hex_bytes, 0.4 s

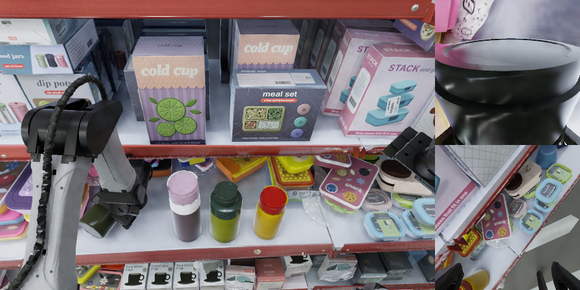R 406 397 366, 35 74 58, 66 25 -71, 93. L -310 684 450, -63 72 30, 66 70 -28, 85. Camera 757, 1 68 73, 100 -1 0

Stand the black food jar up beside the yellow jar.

80080080080080080000170F7A56A5902927726515
